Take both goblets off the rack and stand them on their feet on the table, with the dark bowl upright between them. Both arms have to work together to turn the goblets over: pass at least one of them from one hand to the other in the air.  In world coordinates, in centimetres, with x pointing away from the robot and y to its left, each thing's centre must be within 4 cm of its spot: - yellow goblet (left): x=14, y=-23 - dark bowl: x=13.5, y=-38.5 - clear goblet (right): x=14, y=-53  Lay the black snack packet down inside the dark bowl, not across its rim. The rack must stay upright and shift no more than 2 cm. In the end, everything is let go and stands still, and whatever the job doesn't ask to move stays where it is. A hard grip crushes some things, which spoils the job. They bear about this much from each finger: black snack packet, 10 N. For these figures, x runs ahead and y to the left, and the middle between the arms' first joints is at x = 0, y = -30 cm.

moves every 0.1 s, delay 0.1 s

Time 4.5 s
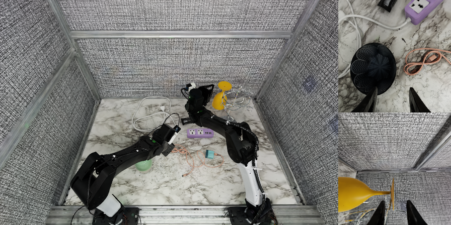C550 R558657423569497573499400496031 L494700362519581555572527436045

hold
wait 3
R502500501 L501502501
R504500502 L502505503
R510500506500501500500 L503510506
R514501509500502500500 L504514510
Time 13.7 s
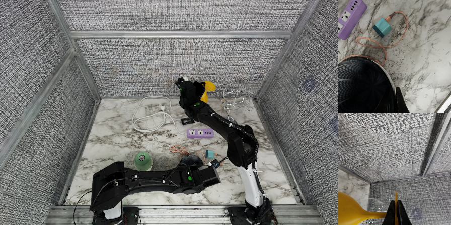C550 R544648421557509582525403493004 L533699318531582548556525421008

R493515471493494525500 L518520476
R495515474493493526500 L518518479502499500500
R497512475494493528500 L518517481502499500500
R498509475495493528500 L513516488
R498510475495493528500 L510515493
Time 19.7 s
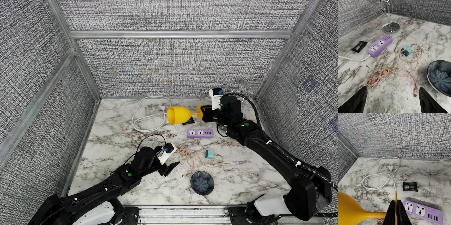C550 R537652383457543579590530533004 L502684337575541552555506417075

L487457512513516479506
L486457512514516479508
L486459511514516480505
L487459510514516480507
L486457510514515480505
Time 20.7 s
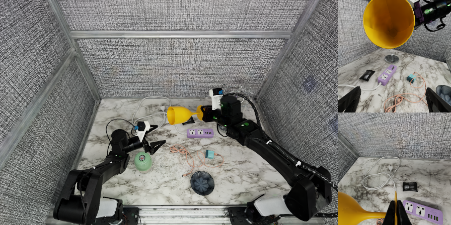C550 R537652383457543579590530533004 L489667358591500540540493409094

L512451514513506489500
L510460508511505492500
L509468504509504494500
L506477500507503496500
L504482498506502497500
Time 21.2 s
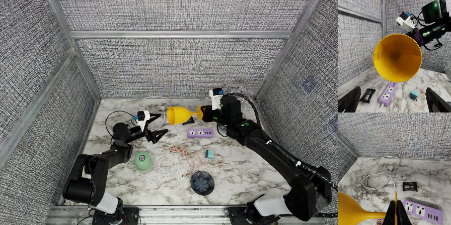C550 R537652383457543579590530533004 L492656365593488536535496407094

L502485497506502498500
L502487497506501499500
L502487497506501499500
L502488497506501499500
L502488497505501499500
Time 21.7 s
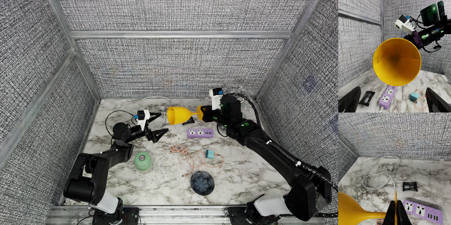C550 R537652383457543579590530533004 L492655365593486535535497406094

L501491497504501500500
L501495498
L500497498
L500498498
L500498498
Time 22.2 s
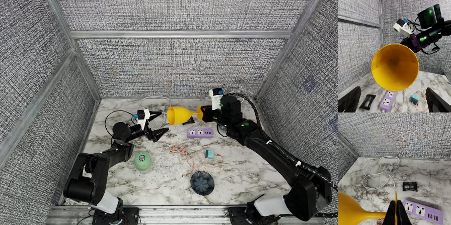C550 R537652383457543579590530533004 L493653365593484534534500406094

L500498499
L500498499
hold
hold
hold
hold
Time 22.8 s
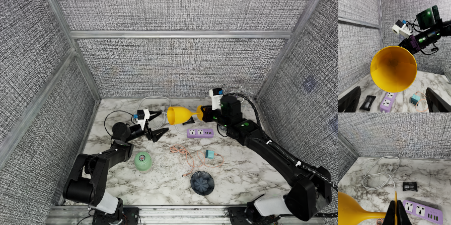C550 R537652383457543579590530533004 L493652364593484533534501406094

hold
hold
hold
L503501501
L505502502
L512504505
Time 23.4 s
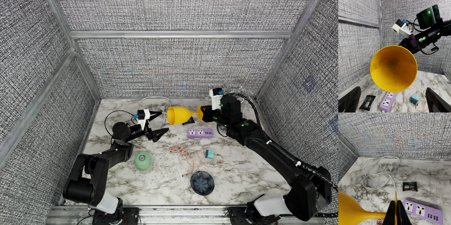C550 R537652383457543579590530533004 L493652364593484533533501406094

L516508509
L520509513498497500500
L520510516497496500500
L512508515497495500500
L512503513497497500500
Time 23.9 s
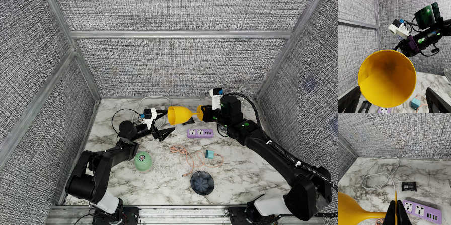C550 R538652383458543579590530532004 L500652365593484532533502406094

L513499511497498500500
L514496511
L513495510
L509499508497498501500
L505503508497498501500
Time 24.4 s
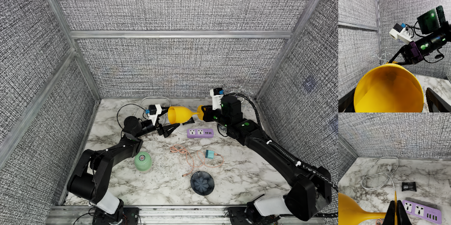C550 R538652383458543579590530532004 L505647367593483532533502406094

L502506507497498501500
L500505507498498501500
L500504506
L500504505
L499504505
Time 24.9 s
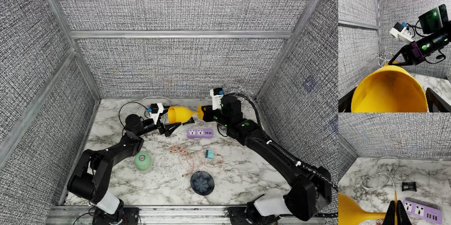C550 R538652383457543579590530532004 L506647368593485533533501406094

L499504505
L499503504499498499495
L500503504499498500495
L500504503499499500491
L500504502499500500491
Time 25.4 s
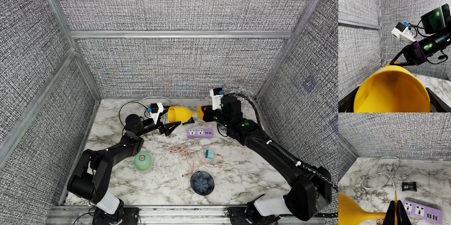C550 R537652383457543579590530532004 L506647369593485534535501406088

L501504501499500500491
L500503501499500500491
L500503500499500500495
L500502500499500500495
L500502500499500500495
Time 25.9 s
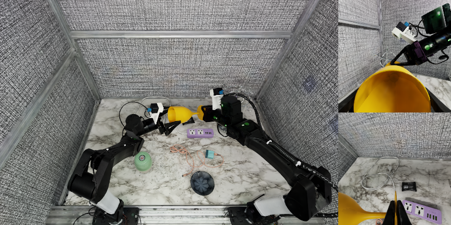C550 R538652383457543579590530532004 L506648369593484534535501406084

L500502500499500500506
L500502500
L500502500
L500502500
L500502500
L500502500
L500502500
L500502500
L500502500
L500502500
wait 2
R500500500501499500534
R500500500501499500534
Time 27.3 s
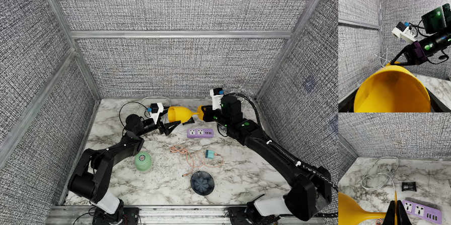C550 R537652383457543579590530532011 L506648369593484534535501406084

R501500500500500500519
R503502500 L500494498
R503502500 L500492498503500499500
R503502500 L499492498503500499500
R505499499 L499492498503500499500
R506497497 L499492498503500499500
R510489491 L499493498503500499500
R513482486 L499493498503500499500
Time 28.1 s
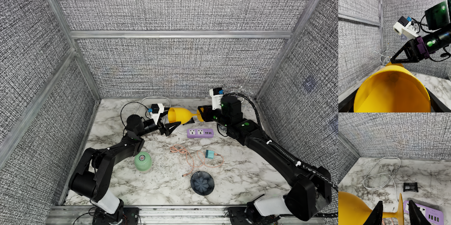C550 R537652383456543579589531533037 L507650370593486535535498406084

R521477483502501499500 L499494496502500501500
R527474483503501499500 L499497494501500503500
R533484487505501499496 L498502488498499507500
R535498489505501498500 L497509484495499511500
R537513492505501498493 L497518478491498516500
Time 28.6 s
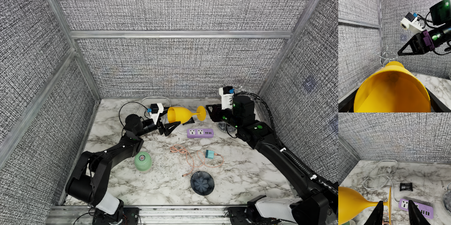C550 R546645378458540582590530532035 L506647367593487535536502407084

R536515496507501498495 L496526476488498519500
R536510498510500499494 L496534474485497522500
R535504499513500500500 L495540473483496525500
R534500500514499500500 L494544472482496527500
R533499500515499500500 L492541470482496528500
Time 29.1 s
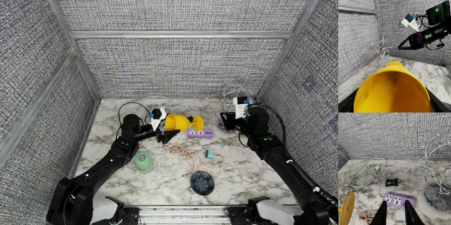C550 R563656375463537585592527528026 L504649356592508538538502408084

R533499501515498499500 L491536469483496528500
R533501501515498499500 L490533466484496528500
R533500501515498499500 L489533464484496528500
R532500501515498498500 L486533463484496529500
R531500501515497498500 L485532464484496529500
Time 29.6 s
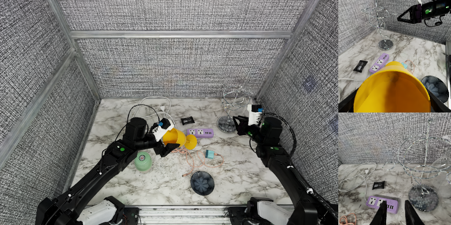C550 R580662376467527591593524527026 L503658344583541538542500409084

R532501502514497498500 L484530463484495529500
R532505502513498498500 L483529463485495528500
R532505502514498498500 L481528462485494528500
R532505502514498497500 L480527464485493528500
R533504503514498497500 L480526465485493527500
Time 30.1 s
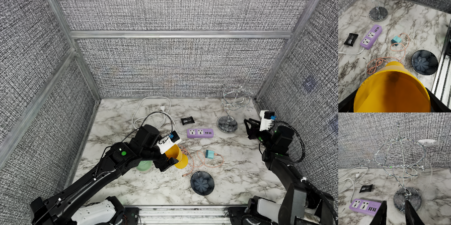C550 R596669376471516594594521526026 L501666329564570532544501410084

R532502506514498496500 L482531469486493525500
R532501508514498496500 L483535472487493523500
R531501511514498497500 L486539479490493517500
R531501514514498497500 L490540485492494513500
R527496520514497497500 L492541490494495509500
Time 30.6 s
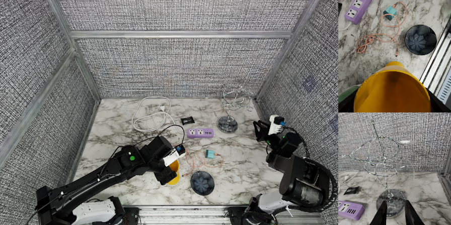C550 R611677379473507596595517526026 L498676318544586525546502411084

R523489525514496497500 L496537493496496506500
R515484532513494497500 L499527497497497503500
R508486536511493499500 L501520499498498501500
R502489540508491500500 L501513500
R497493542506490501500 L500511500
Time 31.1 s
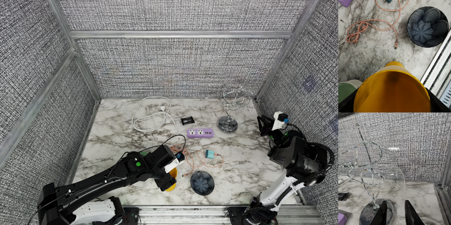C550 R620677390468496595594512532026 L497686316539589523549502413084

R493495541504490502500 L498509499
R492498538502491503500 L498508498498499502500
R495500525501494503500 L496508498498499503500
R495501522500494503500 L496507497497499503514
R495501520500495503500 L496507497497499503511
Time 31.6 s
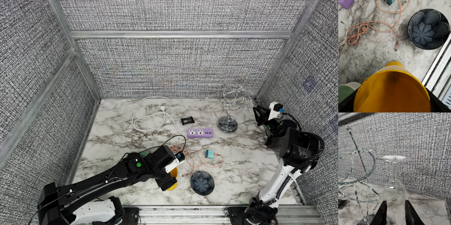C550 R617675404457490590590509544026 L498687317540588524549502413086

R495501522500494502500 L496507497497499503508
R496502517499496502500 L496507497497500503500
R497503515499496502500 L496507497498500503500
R498504513498497503500 L496505497498500502500
R498505514498497503500 L497503497
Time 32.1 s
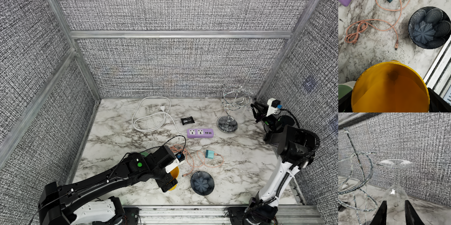C550 R615674409452488587587508549026 L497688316539589524550501413094

R497505514498497503500 L499501498
R498505513498498503500
R498505513498498503500
R498505512497498502500
R500505510497498502500
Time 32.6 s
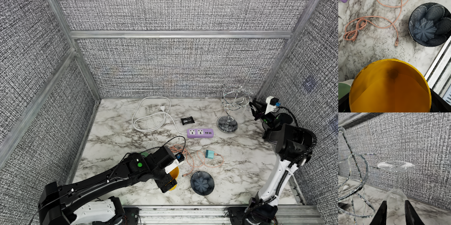C550 R614674413450486585585509552026 L497689316538590523550501413094

R501506508497499502500
R501508507497499503500
R502509507496500503500
R502508507497500503500
R501505506497500502500
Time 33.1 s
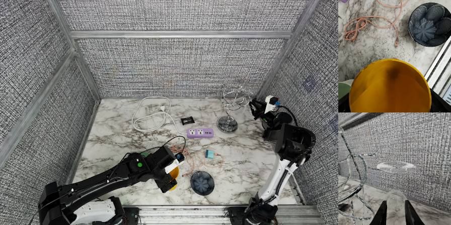C550 R613674413449486585585509553026 L497689316538590523550501413094

R501506505497500502500
R501505503
R501503502
R501502501
hold
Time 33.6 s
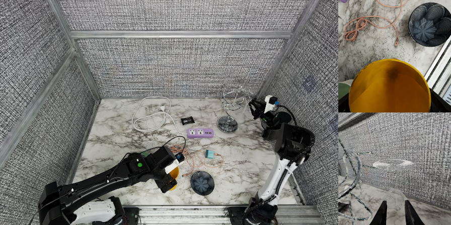C550 R614675415449488585584512553026 L497689316538590523550501413094

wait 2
L500496501
L500492501
L500482501
L501471502
L503464508
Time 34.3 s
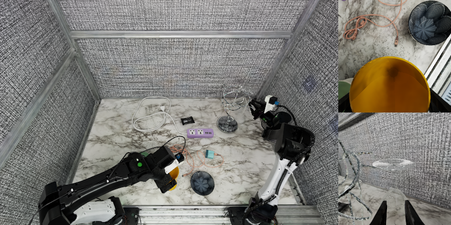C550 R614675415449488585584512553026 L496687316537590523550501413094

L503465512501501499500
L503476521500502499500
L503485529500503499500
L506491536501505498500
L510492539502507497500
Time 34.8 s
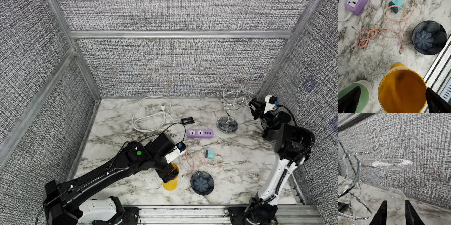C550 R614675415449488585584512553026 L498678323538589524551501414094

L514491542503508495500
L517488544505508493500
L518489545505508492500
L518491545505508492500
L518496546505508492500
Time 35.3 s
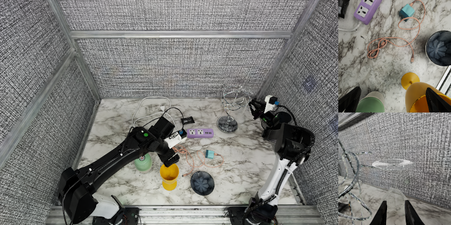C550 R614675415449488585584512553026 L501679339540589522548499412094

L518500545506508492500
L517502545506507492495
L518503545506507492495
L518502547506507492493
L518503548506507492500
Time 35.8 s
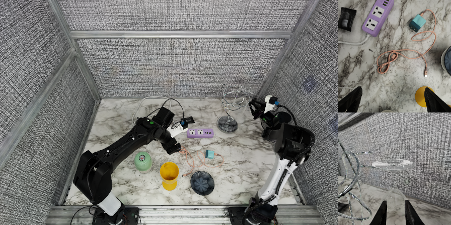C550 R614675415449488585584512552026 L505685355545587520544498410089

L517504548506506492495
L516504547506506492500
L516504547506506492495
L516504547506506492500
L515505547506506493495
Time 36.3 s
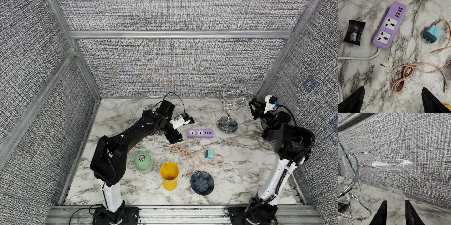C550 R614675415449488585584512552026 L509691371550584520541498409081

L514506546505506493500
L514507546505506493495
L513508546505506493500
L513508545505506493495
L512509545504506493500
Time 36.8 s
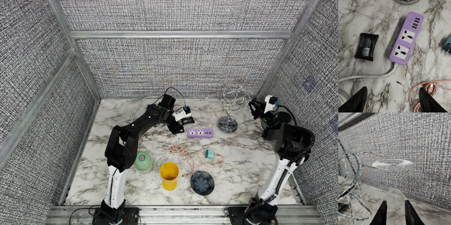C550 R614675415449488585584512553026 L514698388554581521537499407074

L512509544504506493495
L511511542503505494500
L506508526501505496500
L506510520500505496500
L506511516500505496500
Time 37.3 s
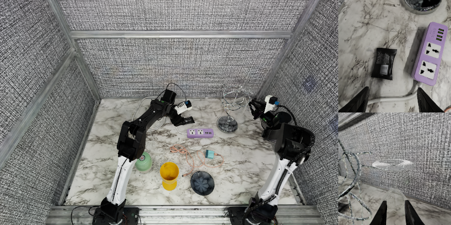C550 R614675415449488585584512553026 L518703404559578522534501406069

L507511519501504496500
L503510512500503497500
L502510508499503497500
L502508507500503497500
L503508509501503497500
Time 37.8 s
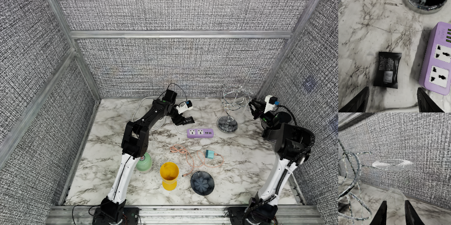C550 R614675415449488585584512553026 L521707409561577521532501405069

L502509508500503497500
L502509508501502497500
L501505507501502497500
L502504506501502497500
L503506507501502497500
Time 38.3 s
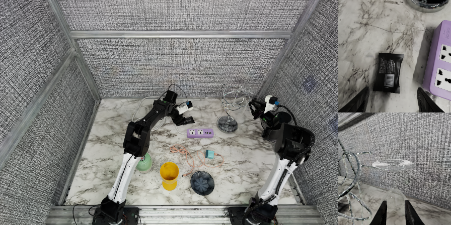C550 R614675415449488585584512553026 L522710410561576520531500405069

L503507507501502497500
L503505506501502497500
L502501506502502497500
L502498506502502496500
L502498506502502496500
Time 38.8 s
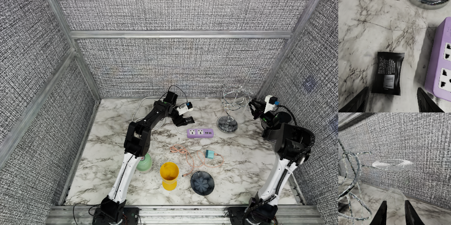C550 R614675415449488585584512553026 L522713410561577519531499405069

L502498505502502497500
L501499505502502498500
L500500504
L499500502
hold
